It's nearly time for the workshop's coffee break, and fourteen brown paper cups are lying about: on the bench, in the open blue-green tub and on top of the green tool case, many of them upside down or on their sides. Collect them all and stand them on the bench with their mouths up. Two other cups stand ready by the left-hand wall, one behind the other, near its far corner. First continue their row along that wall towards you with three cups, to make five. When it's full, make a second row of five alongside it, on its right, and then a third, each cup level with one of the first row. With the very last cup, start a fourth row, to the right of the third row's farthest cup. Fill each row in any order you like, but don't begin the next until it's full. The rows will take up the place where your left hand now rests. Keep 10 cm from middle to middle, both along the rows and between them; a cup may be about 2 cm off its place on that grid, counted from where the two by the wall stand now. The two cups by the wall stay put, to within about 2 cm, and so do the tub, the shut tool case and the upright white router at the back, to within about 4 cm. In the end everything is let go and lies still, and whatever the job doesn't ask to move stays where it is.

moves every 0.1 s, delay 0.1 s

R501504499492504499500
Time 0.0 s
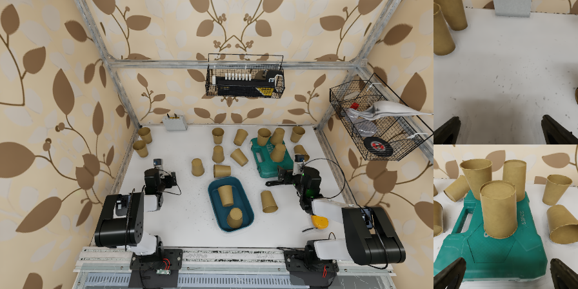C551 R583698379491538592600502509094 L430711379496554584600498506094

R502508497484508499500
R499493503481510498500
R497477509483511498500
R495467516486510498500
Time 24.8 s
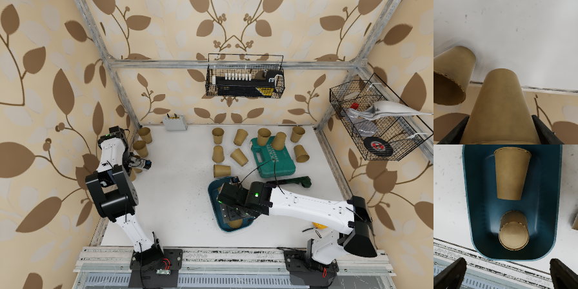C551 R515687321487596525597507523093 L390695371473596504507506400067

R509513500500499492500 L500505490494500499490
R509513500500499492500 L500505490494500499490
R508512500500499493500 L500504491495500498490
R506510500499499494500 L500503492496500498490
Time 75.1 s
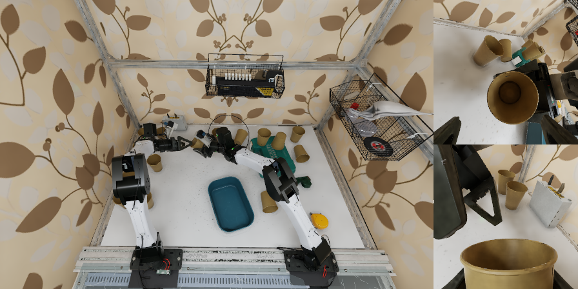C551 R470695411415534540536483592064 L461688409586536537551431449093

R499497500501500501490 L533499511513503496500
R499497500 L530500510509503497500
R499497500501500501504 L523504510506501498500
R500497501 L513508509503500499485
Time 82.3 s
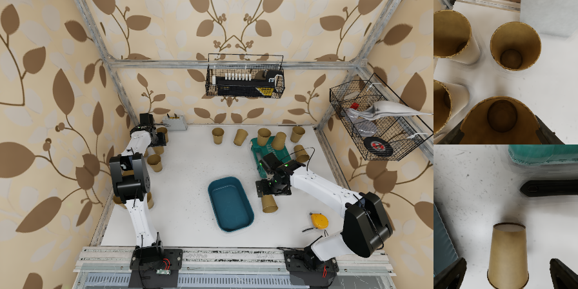C551 R555705347498599515600501506093 L417699418491584553599500517067

R495539509502500502500 L499511508511501500490
R496532507502500502500 L499516504506500500490
R496521505502499502475 L499510504504500500490
R497515503501499502475 L499506504
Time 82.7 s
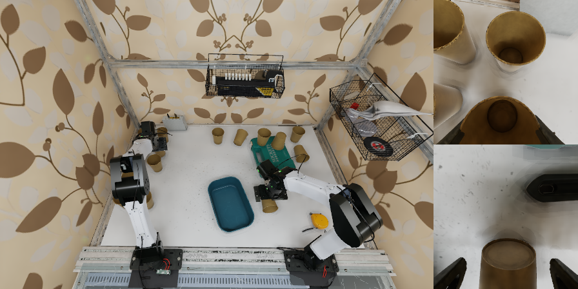C551 R556718347499599513600500506087 L417705418491581559599499517067

R497508503501499502468 L499503503502500499516
R497505502501499502481 L499503502501500499516
R497503501500499502490 L499503501500500499513
R498503501500499501492 L499504501
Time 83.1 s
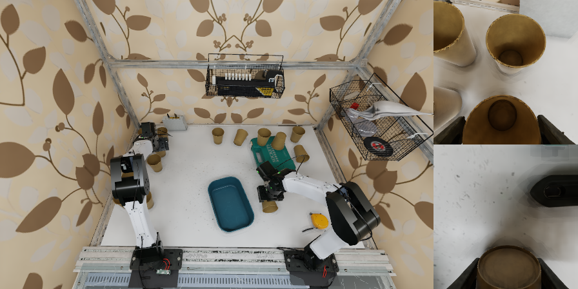C551 R556720347499599514600500506058 L417705419491579560599498517082

R497503501500499501492 L499504501
R497503501500499501492 L499504501
R499493497499499501490 L502495497498500499500
R502482493497500500490 L505487494496500499500
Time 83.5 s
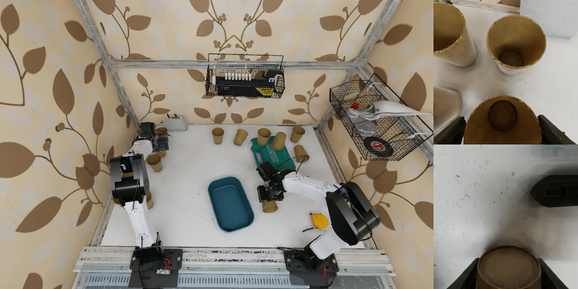C551 R556720347499599514600500506058 L417705419491579561599498517083

R502472491497500500490 L507476491496501499500
R502461490497501500490 L508463490498502500500
R495457494496505502490 L516458483502508499500
R490459494493509504490 L523457476504513499500
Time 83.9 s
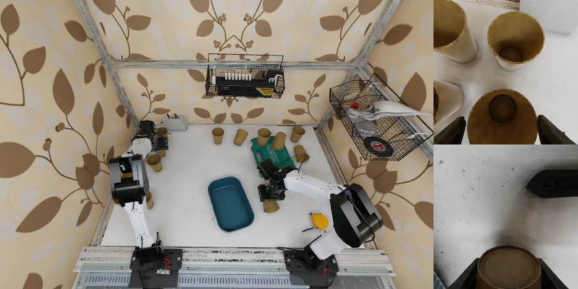C551 R555715346498599511600501506058 L417702417492581558599498516083

R485462495491513506490 L531461467506518499500
R482465495489516506490 L537469461507522499500
R477469497487519507490 L542477454507526499506
R473471499486522507490 L547477453510528499506
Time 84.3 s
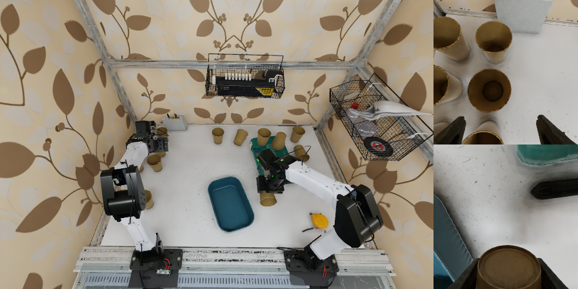C551 R550703349492599509600508496058 L424691406503578563600495502084

R467473500485524508490 L552477450512530499509
R464475501485526509490 L555477448514532499506
R460478501485528509490 L558479446516533499500
R457480501484529509490 L559481445517534499500
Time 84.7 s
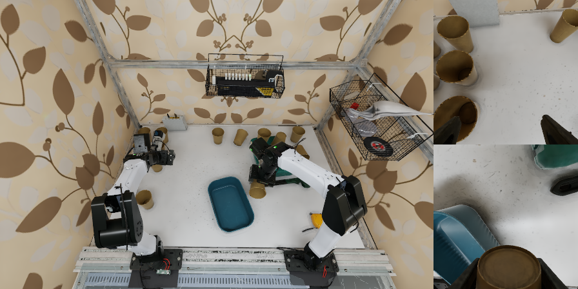C551 R540696355484599502595516474058 L437686388521571567597494476093

R454483501483530508490 L560483445518534499500
R453486502483530508490 L560484446519533499500
R453489501483529507490 L558485449519532499500
R454491501483529507490 L556487451519531499500
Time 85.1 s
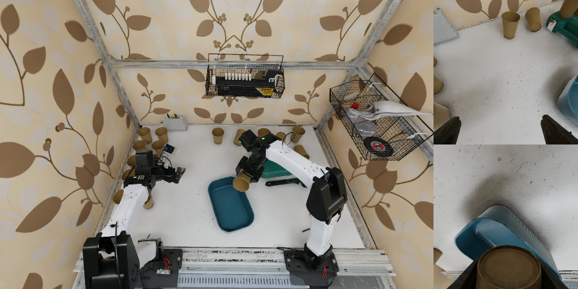C551 R525692359474596496583521448058 L454682369543560568585498447093

R456493501483527506490 L552488457518529499500
R457495501483526506490 L549491461517527499500
R461497501485523505490 L543492470514523499500
R463498500486520504490 L539493477512520499500
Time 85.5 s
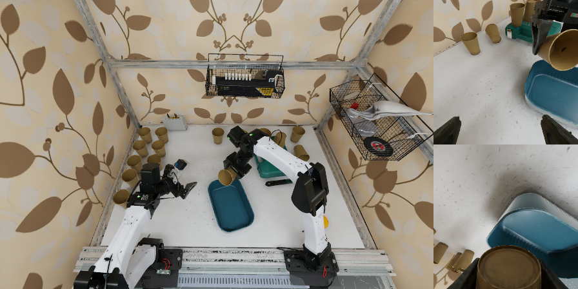C551 R511692364465593492566519428058 L469680355562548562567508426093

R469498498489516504490 L532495488508515499500
R472498498491512503490 L528498495505512499500
R481499495493508502490 L519499500503508499500
R485498496496504502490 L514501501501505500500
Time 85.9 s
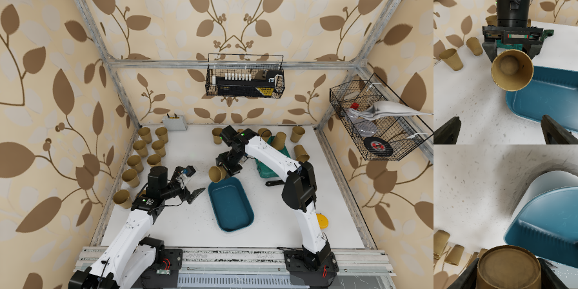C551 R501694366459591490555515418058 L478679351572543555555512418093

R491497494497502501490 L508499500502503500500
R494496495 L506497500502502500500
R495496495 L503497500
R495496496 L503498500
